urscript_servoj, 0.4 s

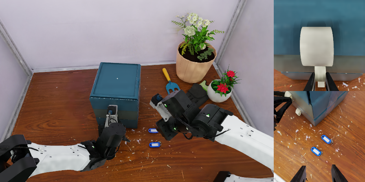R joints 43 63 55 -47 4 6, 226 -119 171, 46 32 -83, 57 -82 0, 38. L joints -56 89 35 24 -45 -22, 307 59 104, 92 -12 -37, -13 -99 -1, 18. Camera -115 4 776, 65 -6 -76, -9 -100 0
servoj([0.7568, 1.1057, 0.9634, -0.8139, 0.0657, 0.1027]) # right
rq_move(147) # right
servoj([-0.9846, 1.5602, 0.6150, 0.4169, -0.7831, -0.3772]) # left
rq_move(203) # left

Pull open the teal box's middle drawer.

rq_move(149) # right
servoj([-1.1327, 1.4320, 0.4858, 0.3484, -0.8892, -0.4684]) # left
rq_move(255) # left
